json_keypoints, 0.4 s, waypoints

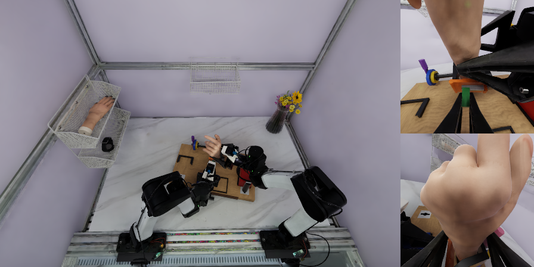R 342 -29 182, 49 87 -10, 83 -43 36, 61. L 307 -7 116, 94 -33 -3, -33 -94 -3, 12. Camera -119 71 883, 63 -2 -77, -2 -100 1
{"right": {"points": [283.0, -132.5, 193.1, 308.5, -11.1, 167.2, 375.7, -46.2, 196.2]}, "left": {"points": [193.6, 32.7, 119.6, 301.6, -21.8, 115.9, 312.2, 8.3, 116.9]}}

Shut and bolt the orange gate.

{"right": {"points": [282.9, -132.4, 192.9, 325.2, -19.8, 174.4, 359.0, -37.5, 189.0]}, "left": {"points": [192.7, 14.5, 119.6, 309.4, -15.2, 117.3, 312.7, 4.6, 116.5]}}
